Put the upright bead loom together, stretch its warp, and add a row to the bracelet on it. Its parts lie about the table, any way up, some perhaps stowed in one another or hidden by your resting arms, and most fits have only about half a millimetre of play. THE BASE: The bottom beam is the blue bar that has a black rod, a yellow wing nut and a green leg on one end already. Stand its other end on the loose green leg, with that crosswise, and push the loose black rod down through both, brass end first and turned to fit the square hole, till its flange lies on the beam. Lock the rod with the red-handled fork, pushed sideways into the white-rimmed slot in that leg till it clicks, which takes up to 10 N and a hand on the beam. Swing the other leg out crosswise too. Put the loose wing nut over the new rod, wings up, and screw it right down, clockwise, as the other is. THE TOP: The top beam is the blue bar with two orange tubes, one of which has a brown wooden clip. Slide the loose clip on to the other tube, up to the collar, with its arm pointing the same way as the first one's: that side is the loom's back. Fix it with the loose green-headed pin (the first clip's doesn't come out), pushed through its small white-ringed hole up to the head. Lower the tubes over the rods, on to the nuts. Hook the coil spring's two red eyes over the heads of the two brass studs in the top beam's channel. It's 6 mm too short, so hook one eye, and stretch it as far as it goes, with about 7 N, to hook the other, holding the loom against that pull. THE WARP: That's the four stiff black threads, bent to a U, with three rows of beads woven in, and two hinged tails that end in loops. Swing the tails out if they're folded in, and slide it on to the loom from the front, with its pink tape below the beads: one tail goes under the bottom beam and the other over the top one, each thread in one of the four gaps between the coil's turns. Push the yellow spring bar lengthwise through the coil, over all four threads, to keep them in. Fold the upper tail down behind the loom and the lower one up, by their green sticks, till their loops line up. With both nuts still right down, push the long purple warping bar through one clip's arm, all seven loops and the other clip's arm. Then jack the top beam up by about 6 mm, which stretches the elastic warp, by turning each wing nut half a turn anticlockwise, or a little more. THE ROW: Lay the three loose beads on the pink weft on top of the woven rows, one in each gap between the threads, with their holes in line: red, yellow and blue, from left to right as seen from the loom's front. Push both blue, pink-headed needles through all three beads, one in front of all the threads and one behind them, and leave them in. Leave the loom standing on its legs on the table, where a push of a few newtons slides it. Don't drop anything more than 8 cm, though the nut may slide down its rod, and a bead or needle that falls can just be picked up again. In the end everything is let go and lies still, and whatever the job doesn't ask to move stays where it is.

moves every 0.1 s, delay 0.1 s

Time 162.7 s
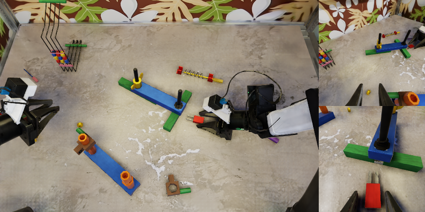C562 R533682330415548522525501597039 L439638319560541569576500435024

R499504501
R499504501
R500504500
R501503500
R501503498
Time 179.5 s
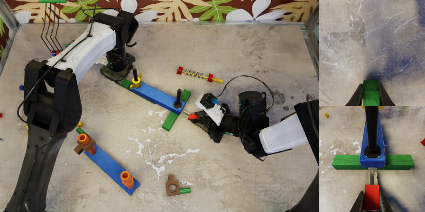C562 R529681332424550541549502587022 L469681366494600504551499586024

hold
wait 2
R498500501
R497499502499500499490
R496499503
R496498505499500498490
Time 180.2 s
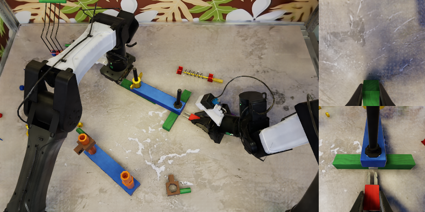C562 R529681331424550541548503587022 L469681366494600504551499586024

R494496507499500498490
R493494509
R494496507
R496498506
R497498505
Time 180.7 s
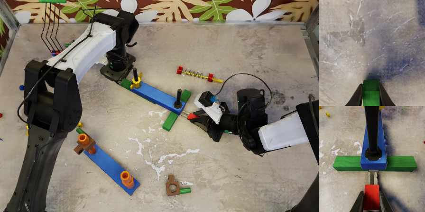C562 R528680332424552539548505588022 L469681366494600504551499586024

R497498506
R497497506
R497497507502501498490
R498497506
R500498504
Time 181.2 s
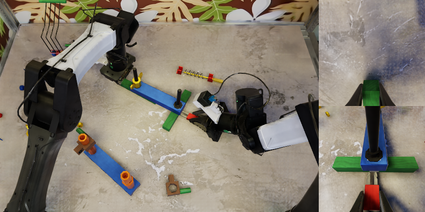C562 R527680332424552539548504588022 L469681366494600504551499586024

R501499502
hold
hold
hold
hold
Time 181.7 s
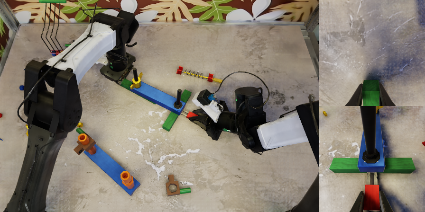C562 R527680333425553540549503587022 L469681366494600504551499586024

hold
R497499501
R496500501
R494501502
R494502503
R492502504
R500500500
hold
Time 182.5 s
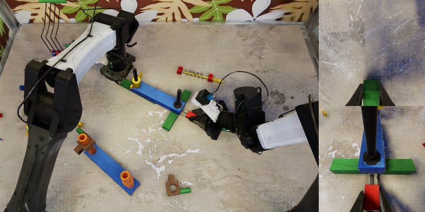C562 R527680333425553540548502587022 L469681366494600505551499586024

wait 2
R503500499
R506500497
R505500496
R507500494
R507501492
R505501492
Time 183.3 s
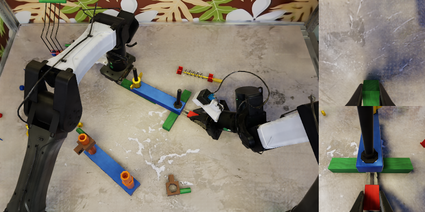C562 R528680333426553541549502587022 L469681366494600505551499586024

R503502493
R501502494
R501502494
R501502494
R501502495
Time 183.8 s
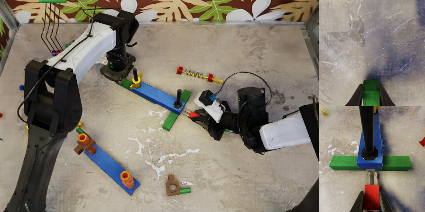C562 R529680333426553540549502587022 L469681366494600505551499586024

R500501496
hold
hold
hold
hold
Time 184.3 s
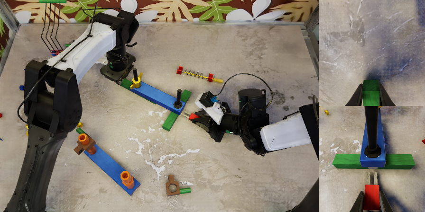C562 R529680332425553539548503588022 L469681366494600505551499586024

hold
R499500500
R497500501
R496500502
R496500503500501499490
R495500504
R494500505
R495500506
R497500507501503499490
R498500507501503499490
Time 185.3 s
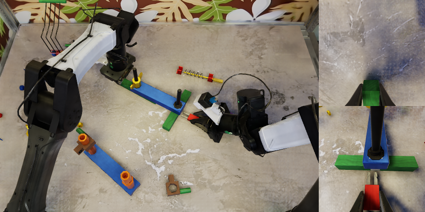C562 R528680331424552539547503588022 L469681366494600505551499586024

R498501507500503499490
R498502506
R498502505
R499502505
R500502504
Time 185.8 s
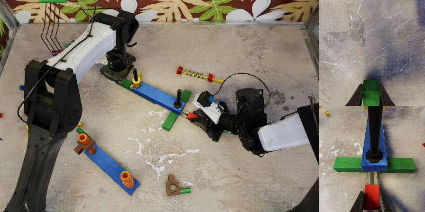C562 R527680332425552540548502588022 L469681366494600505551499586024

R500503502
R500504500
R500504499
R500503498
hold
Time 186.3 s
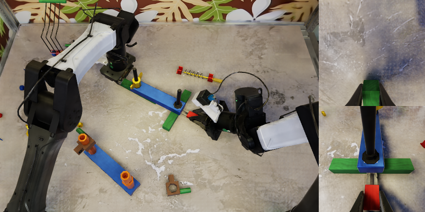C562 R527680333426553541549502587022 L469681366494600505551499586024

hold
hold
hold
R499502498
R499502498
R499502498
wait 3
R499500500
R497501502
R495501503
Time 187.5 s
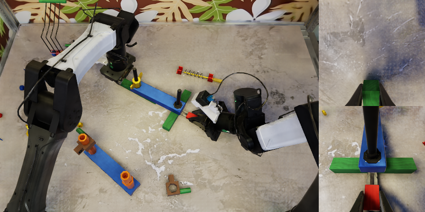C562 R527681333426553540549502587022 L469681366494600505551499586024

R494500504
R494496507
R500500500500500500490
hold
hold
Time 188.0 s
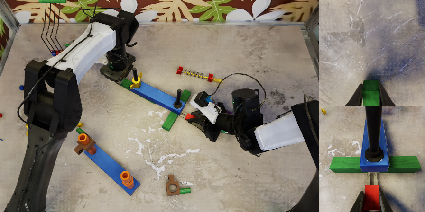C562 R526682332426554540549503587022 L469681366494600505551499586024

hold
R503499500
R505497500501500499490
R506497499
R509496499
R510495498501499498490
R510495497
R507495496
R504495496
R503495496
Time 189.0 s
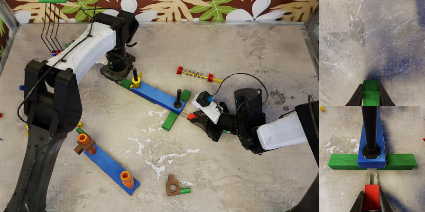C562 R528682332427555540549502587022 L469681366494600505551499586024

R503495497
R503495497
R501497498
R500499497
hold
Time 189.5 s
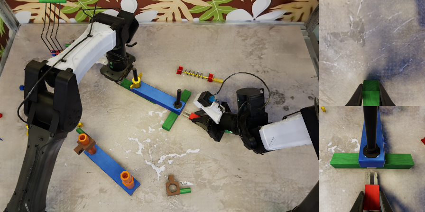C562 R529681332427555540549501587022 L469681366494600505551499586024

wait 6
R498499502
R496498503
R495497504
R496497506
R494496507
R493495508
R494496508
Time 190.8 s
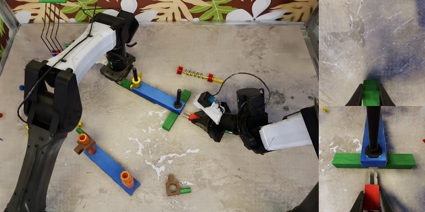C562 R529680332426555539548502588022 L469681366494600505551499586024

R495497506
R497499505
R497499505
R497499505
R497499505
R497499504
